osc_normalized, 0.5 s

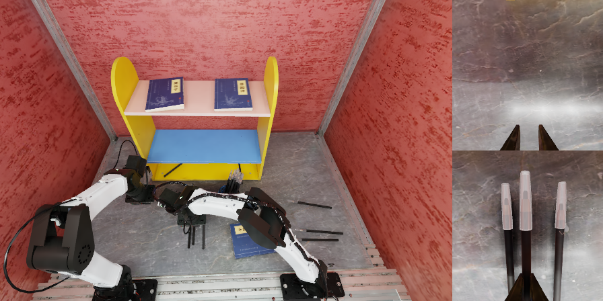R 234 95 33, 22 2 -98, 0 -100 -2, 7. L 309 283 75, 23 0 -97, 0 -100 0, 19. Camera -125 -22 855, 66 -2 -75, -3 -100 0

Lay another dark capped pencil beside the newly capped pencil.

[-0.002, -0.001, 0.002, 0.000, -0.007, 0.000, 1.00, 0.000, 0.000, 0.000, 0.000, 0.000, 0.000, 0.58]
